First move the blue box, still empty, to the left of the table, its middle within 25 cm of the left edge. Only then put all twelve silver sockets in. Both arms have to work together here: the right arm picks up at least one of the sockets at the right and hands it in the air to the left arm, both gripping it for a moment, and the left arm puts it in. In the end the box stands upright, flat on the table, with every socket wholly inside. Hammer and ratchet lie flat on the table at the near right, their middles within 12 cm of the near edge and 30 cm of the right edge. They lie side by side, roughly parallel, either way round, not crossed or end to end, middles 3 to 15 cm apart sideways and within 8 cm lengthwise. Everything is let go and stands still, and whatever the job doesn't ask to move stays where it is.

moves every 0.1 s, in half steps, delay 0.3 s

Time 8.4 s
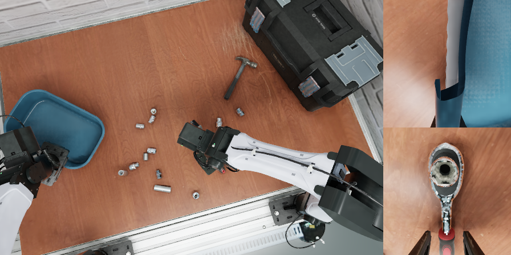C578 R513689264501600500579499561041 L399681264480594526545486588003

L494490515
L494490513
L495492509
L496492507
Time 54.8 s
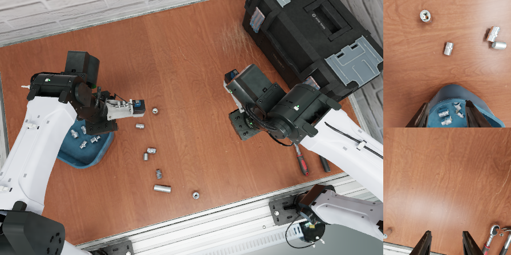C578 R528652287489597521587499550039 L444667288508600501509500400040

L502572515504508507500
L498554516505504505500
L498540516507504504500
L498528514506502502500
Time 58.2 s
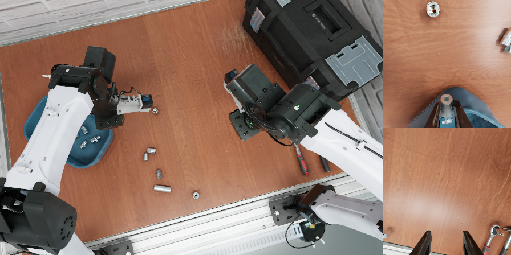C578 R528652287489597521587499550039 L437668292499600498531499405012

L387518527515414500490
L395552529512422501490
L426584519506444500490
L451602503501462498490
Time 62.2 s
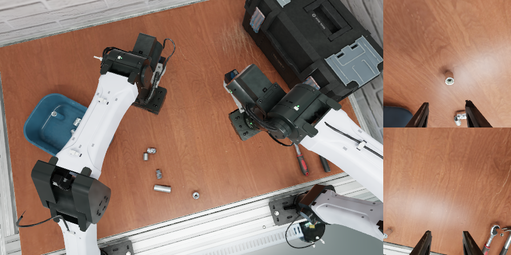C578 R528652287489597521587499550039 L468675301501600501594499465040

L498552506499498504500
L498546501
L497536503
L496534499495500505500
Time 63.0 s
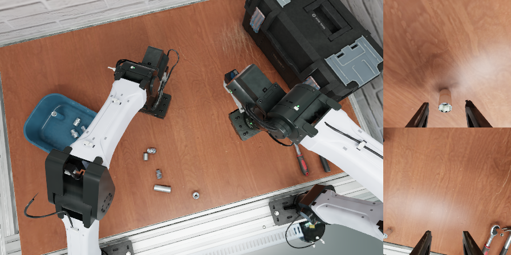C578 R528652287489597521587499550039 L468684301501600501595499468040

L498520501
L499510504
L498498506
L499494504
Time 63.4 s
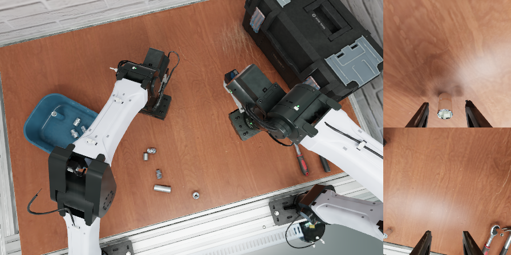C578 R528652287489597521587499550039 L468687300500600498595499469040

L498496501
hold
hold
hold
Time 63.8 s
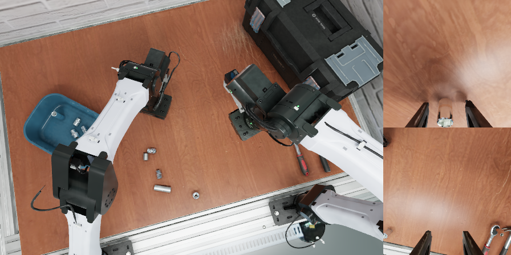C578 R528652287489597521587499550039 L468688301500600498595500469040

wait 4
L501498498500500500466
L501498498500500500466
L501498498500500500482
L501498498500500500492
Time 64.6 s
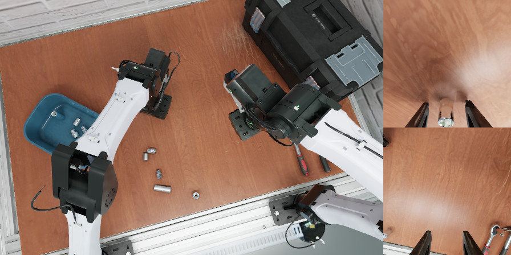C578 R528652287489597521587499550039 L468688301499600498595500469024

L501498498500500500492
L501498498500500500492
L487458488498500501490
L475418477493498502490
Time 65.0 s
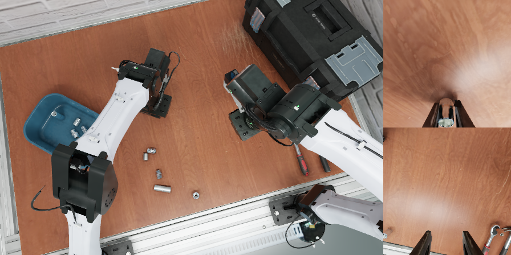C578 R528652287489597521587499550039 L468688301499600498595500469015

L445374487504490499490
L423338508518484495490
L376358499524472494490
L346396485522466496490
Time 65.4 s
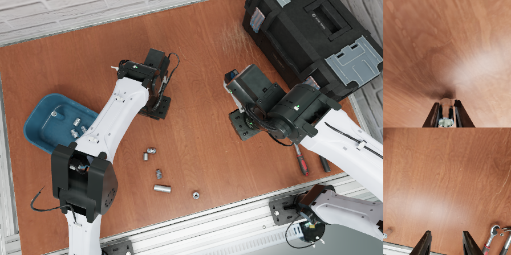C578 R528652287489597521587499550039 L466683298498600494595500469015

L328452462513464497490
L328486462511464499490
L332500477519466499490
L332496492527468501490
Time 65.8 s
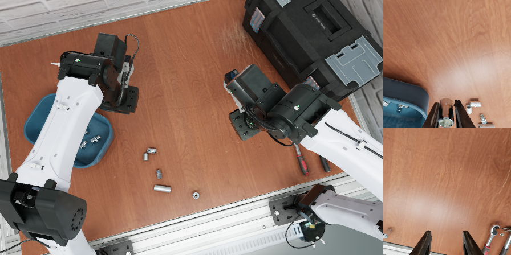C578 R528652287489597521587499550039 L442664295500600504599500490015

L338512502530470504490
L341532507531472506490
L383576497522480504490
L417606492512488501490
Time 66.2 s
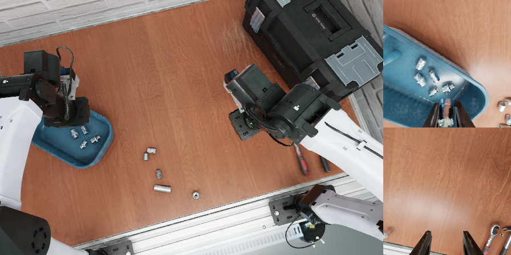C578 R528652287489597521587499550039 L412666288498600506599501514015

L457592499508498500490
L483574510506504500490
L493546519508506500490
L495526519508506500490
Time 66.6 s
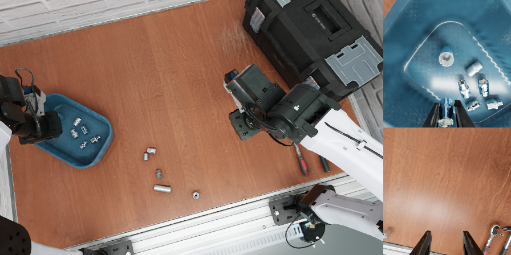C578 R528652287489597521587499550039 L396679281496600508596501528015

L497516518508506500490
L500514515506504500490
L504514509
L504514507
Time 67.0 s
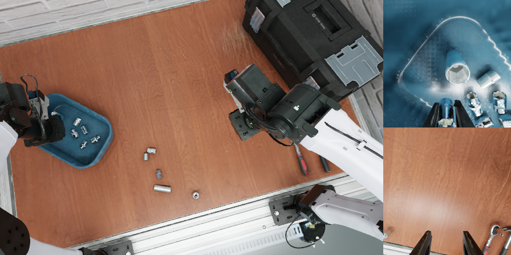C578 R528652287489597521587499550039 L395684282496599510596502527015

L502512507
L501508504
L501506502
hold
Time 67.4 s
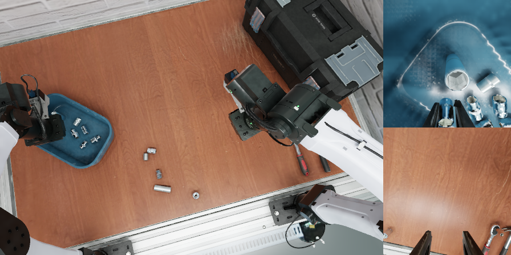C578 R528652287489597521587499550039 L395685283496599511596501526015

hold
hold
hold
L501500498498500499514
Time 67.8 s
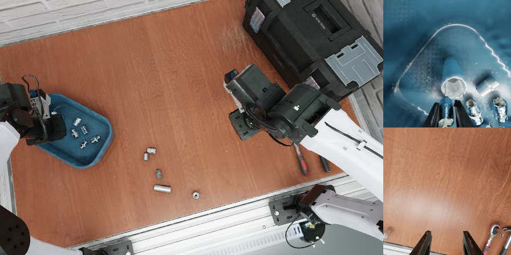C578 R528652287489597521587499550039 L395685284496599512597501525015

L501500498498500499514
L522468481494496498511
L543434464488490497500
L580406456492488498511
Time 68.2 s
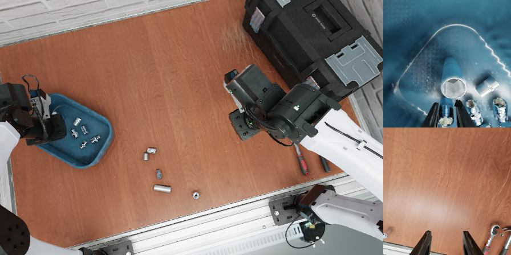C578 R528652287489597521587499550039 L395685284496599512597500525027

L610380455500486500511
L636398448501488502507
L650436429496486501500
L654476413488484499500
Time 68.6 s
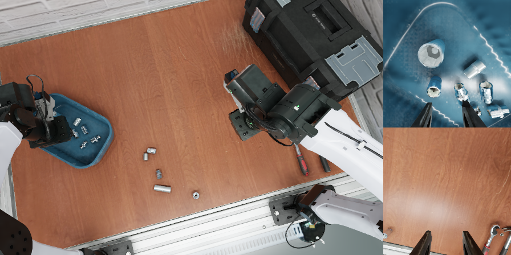C578 R528652287489597521587499550039 L405677280498600509596499527038

L653492411484480500500
L650490421490480499500
L647484430496478501500
L649492439501484498500
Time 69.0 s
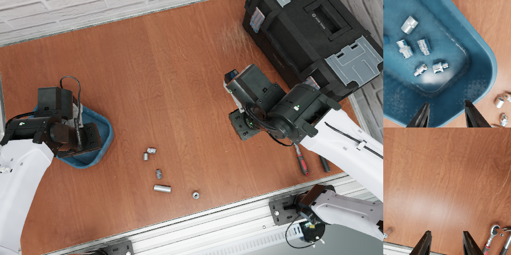C578 R528652287489597521587499550039 L429671271500600507597498525039

L651502448505488497500
L621534452502490499500
L594560459500490500500
L549572474496488501500
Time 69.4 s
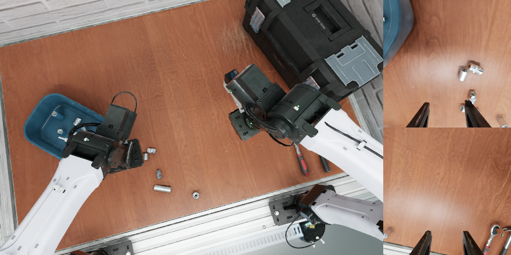C578 R528652287489597521587499550039 L456672261501600502597498524039

L523570485497488503500
L509548498502490501500
L508532502504492499500
L505520504504494501500
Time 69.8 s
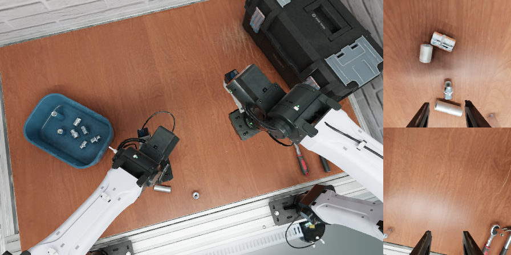C578 R528652287489597521587499550039 L470683252500600498597501524039

L504514501
L501508498
L499504498
hold
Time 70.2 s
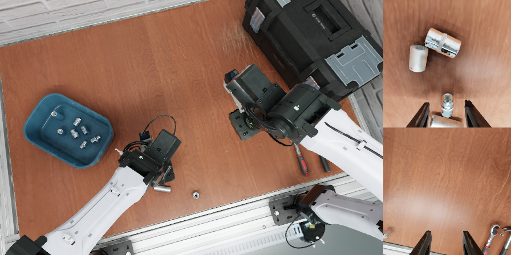C578 R528652287489597521587499550039 L471687252500600499597500526039

hold
L497500497
L497500495
L497500495
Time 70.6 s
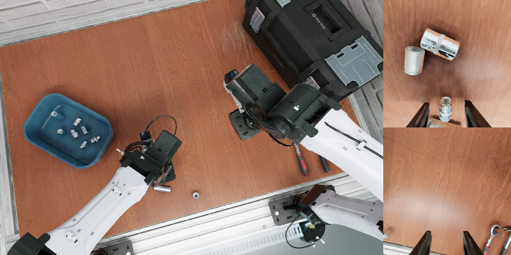C578 R528652287489597521587499550039 L472688252501600499597499526039

L497498497
L496498499
L496498501
L496498499
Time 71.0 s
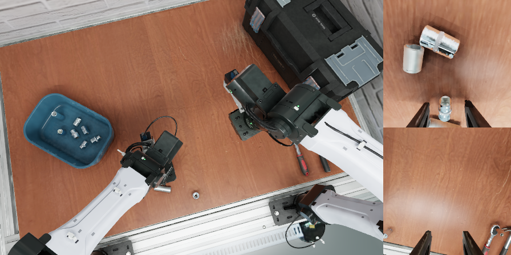C578 R528652287489597521587499550039 L472688252500600499596500527039

hold
hold
hold
L499498498498502499466
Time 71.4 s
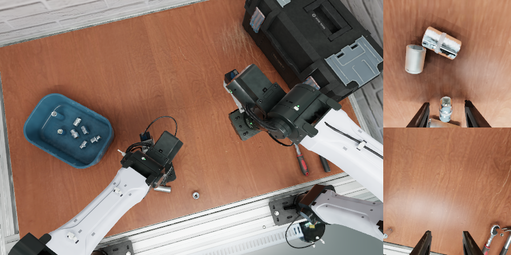C578 R528652287489597521587499550039 L471688252500600500596500527039

L498498499498502499466
L500498500498500499483
L500498500500500500492
L501498502501500498492
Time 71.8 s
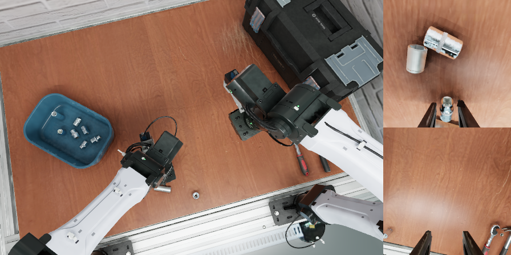C578 R528652287489597521587499550039 L471688252499600499596501527014

L501498502501500498492
L492460485493498504490
L480420468485498508490
L477370492493494502490
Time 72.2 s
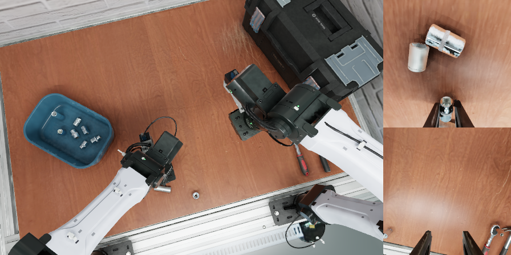C578 R528652287489597521587499550039 L471688251499600499596501527014

L482338522506490493490
L435370542508480494490
L386418546503470497490
L346470539493464502490
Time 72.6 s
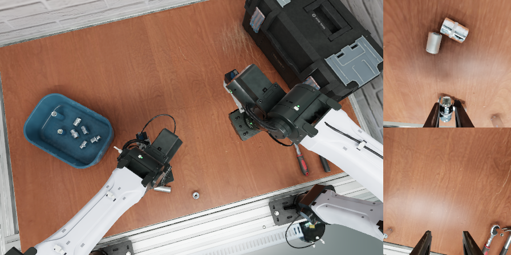C578 R528652287489597521587499550039 L470677251497600496596504528014

L340488539493464502490
L348488562504468499490
L351490584513468497490
L365528586515470500490
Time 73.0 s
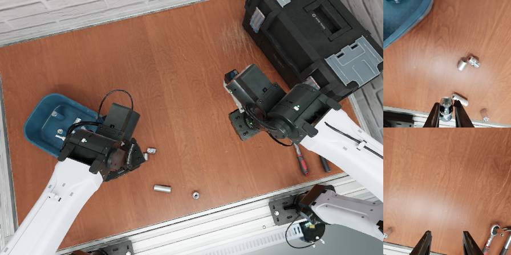C578 R528652287489597521587499550039 L451664259499600498588501548014

L377564580515470500490
L427598549506482500490
L469616523502492499490
L497598503499500498490
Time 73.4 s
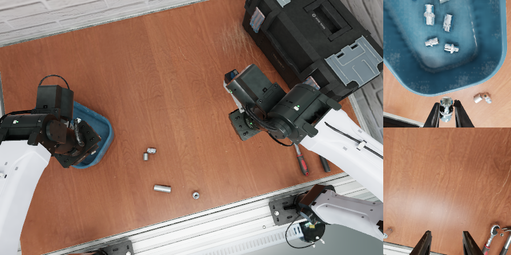C578 R528652287489597521587499550039 L423667270500600501572500569014

L503570505501502498490
L501534519506502500490
L501518521508502500490
L502512515506502500490
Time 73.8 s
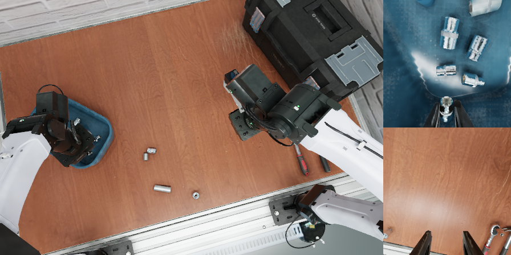C578 R528652287489597521587499550039 L419681269500600495569503572014

L503510511
L502510507
L502510507
L503510505
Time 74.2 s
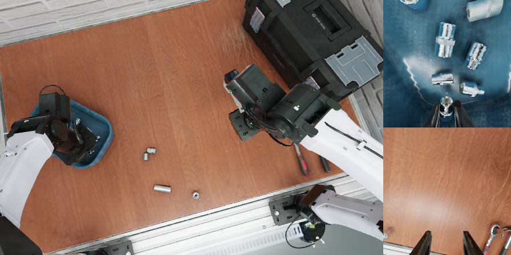C578 R528652287489597521587499550039 L419683270500600498569502572014

L503508503
L503504503
hold
hold
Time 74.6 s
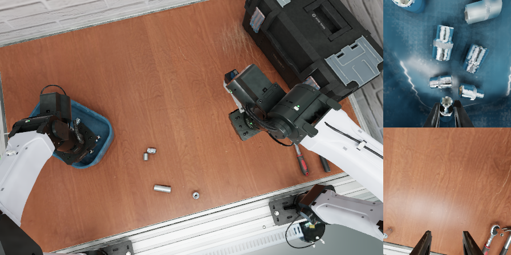C578 R528652287489597521587499550039 L419685271500600499569501572014

hold
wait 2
L501498498500500500514
L500498500500500500514
L502458484494512498511
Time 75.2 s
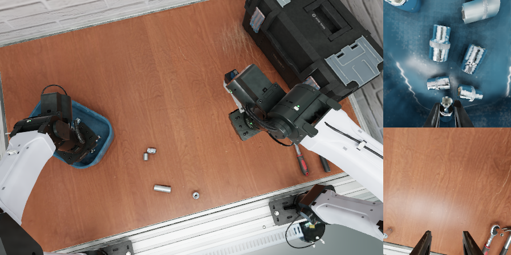C578 R528652287489597521587499550039 L419685271500600499570501572014

L504418470486524496500
L518382480494550498516
L528356495508572500516
L558384478510592501509
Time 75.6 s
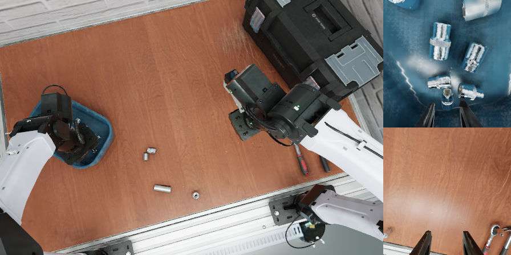C578 R528652287489597521587499550039 L419683269501600495572503569027

L578424457506604500500
L587466439499610502500
L584490434495612503500
L579496439498612501500
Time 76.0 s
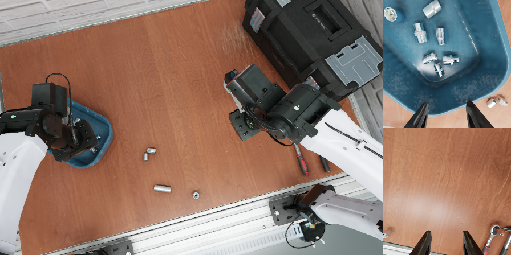C578 R528652287489597521587499550039 L427666270500600501594499535042

L574492448500612500500
L571490453504612501500
L572490455504612499500
L574492456504612499500
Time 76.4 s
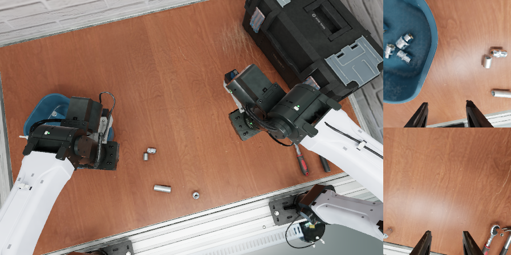C578 R528652287489597521587499550039 L442667259500600497597499477042

L574494458504610499500
L580494464509610498500
L585494469512610495500
L592508475514610493500
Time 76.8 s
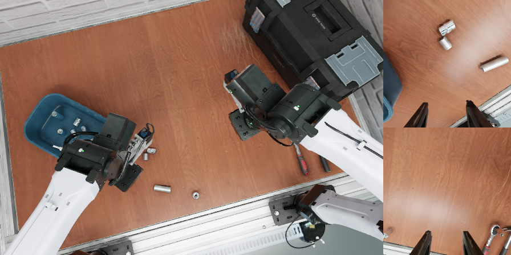C578 R528652287489597521587499550039 L456667251499600496569498427042

L597524479517608492500
L569554483512590493500
L542578491507572498500
L513582497502546499500
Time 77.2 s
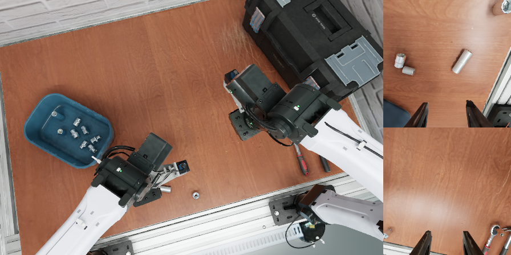C578 R528652287489597521587499550039 L470669244499600500517500401042

L507572506502528499500
L508548510505514495500
L509534513505508495500
L508524510505504495500
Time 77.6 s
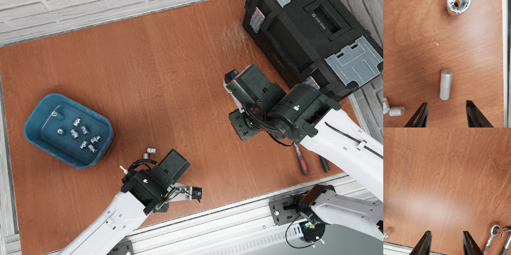C578 R528652287489597521587499550039 L473682240497600498487497401042

L504518507
L503510505
L501504504
L503500505
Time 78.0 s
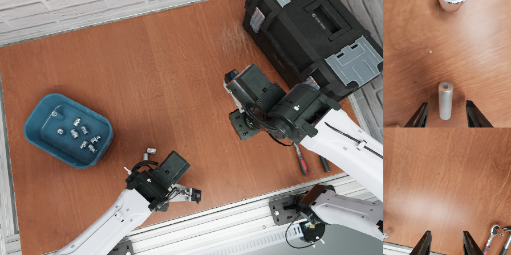C578 R528652287489597521587499550039 L473688241498600499484499401042

hold
hold
hold
L499500502500500500463
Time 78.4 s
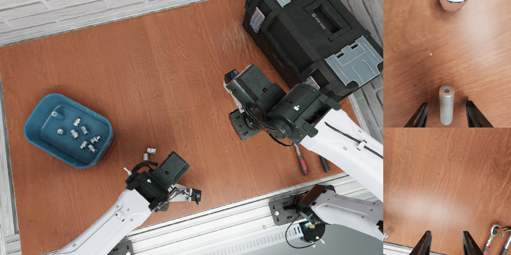C578 R528652287489597521587499550039 L473688241499600500484500401042

L499500502500500500463
L500500500499500502482
L498500501499498502492
L499500502500498500492
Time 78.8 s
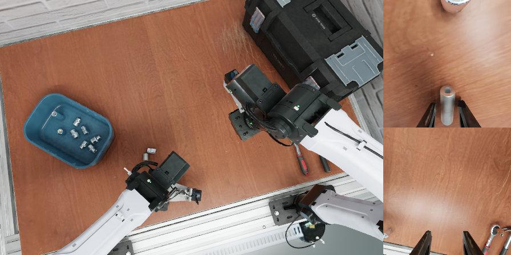C578 R528652287489597521587499550039 L474688241499600500484500401019

L500500500500498500492
L474462495495496505490
L449426490487494509490
L422390518492482506490
L408364550503472497490
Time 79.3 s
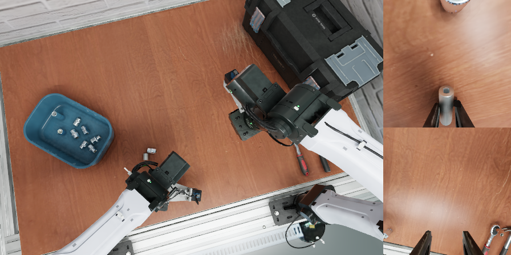C578 R528652287489597521587499550039 L473688241499600499484499401015

L381388565507462496490
L362420564504456499490
L350458557498452501490
L347476558496452501490
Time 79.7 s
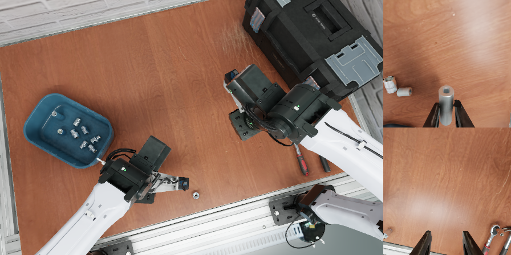C578 R528652287489597521587499550039 L462674248499600499497499400015

L349488569500452500490
L350492579502452499490
L355510585506454500490
L356528589510456501490
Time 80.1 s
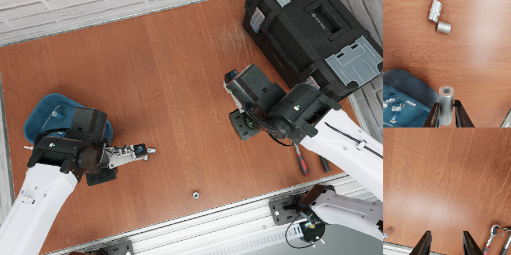C578 R528652287489597521587499550039 L437668259499600500529500404015

L382556567506466500490
L407572552504476501490
L445560533502486501490
L470542527504494501490
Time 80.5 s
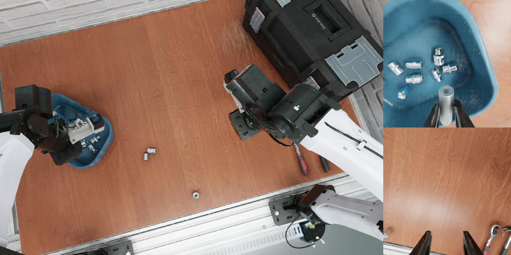C578 R528652287489597521587499550039 L412672271499600499555499417015

L483514524508498500490
L488498520508500500490
L492494514506500500490
L495494511
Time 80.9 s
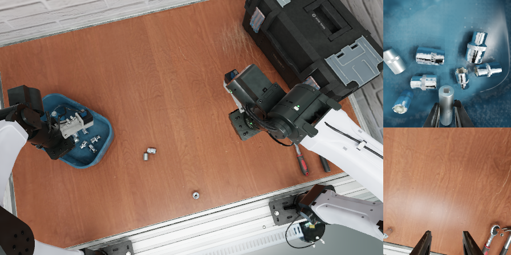C578 R528652287489597521587499550039 L403684274500600496562497422015

L495494511
L495494511
L497494512
L499494510
L500498506
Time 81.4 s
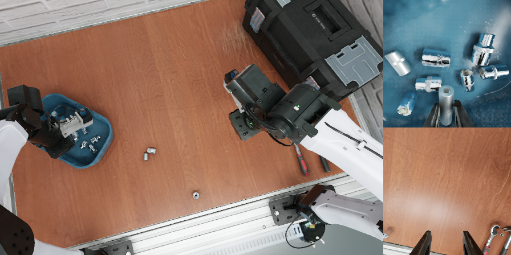C578 R528652287489597521587499550039 L403684275500600497562498422015

hold
hold
hold
hold
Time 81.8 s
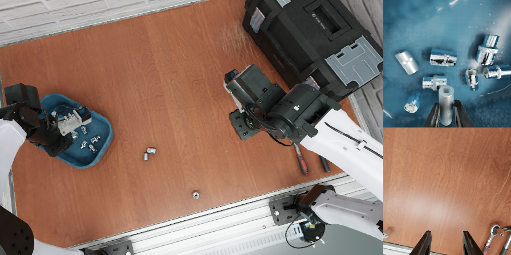C578 R528652287489597521587499550039 L402683276500600499562499422015

hold
L500498500500500500514
L500498500499500502514
L521468485498496501512
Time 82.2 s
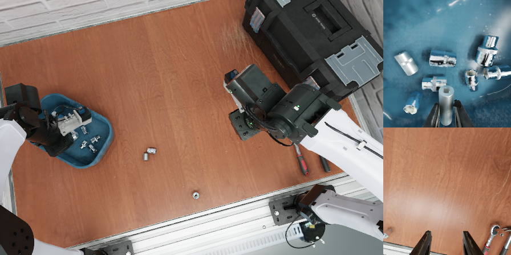C578 R528652287489597521587499550039 L402683276500600499562499422015

L540438467492490498500
L576410456496490499515
L609390457503490503515
L641410445505492504508
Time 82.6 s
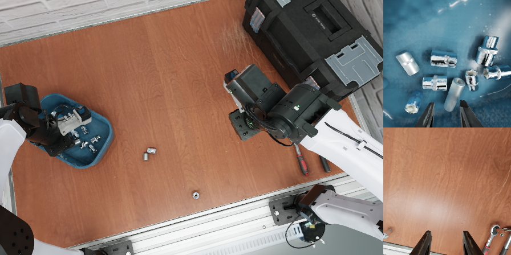C578 R528652287489597521587499550039 L403683276500600498563498422027

L655448424500492500500
L656490406490490499500
L650506406490488499500
L648506414494486500500
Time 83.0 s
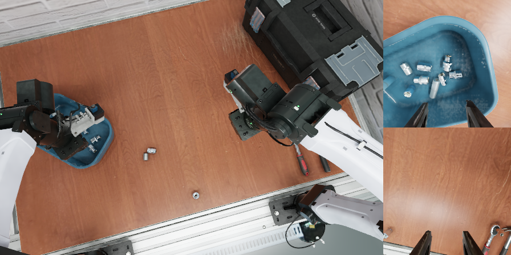C578 R528652287489597521587499550039 L424667271499600504561504421042

L647502418498486501500
L643500423499486502500
L641502422499486502500
L642504427500486500500
